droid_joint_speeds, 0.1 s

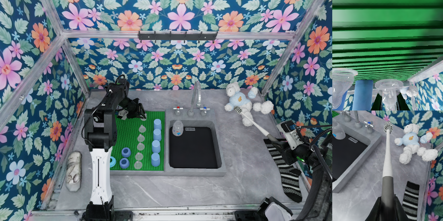R joints -42 49 53 -58 -43 -59, 229 -354 243, 75 22 -63, 43 -88 21, 19. L joints -3 135 117 -65 35 -95, 479 191 86, 7 -56 -82, 100 2 7, 18. Camera -116 86 856, 63 -2 -77, -1 -100 1

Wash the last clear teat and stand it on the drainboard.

[0.00, 0.00, 0.00, 0.00, 0.00, 0.00, 1.00, 0.01, 0.02, -0.01, -0.01, 0.03, -0.01, 0.94]
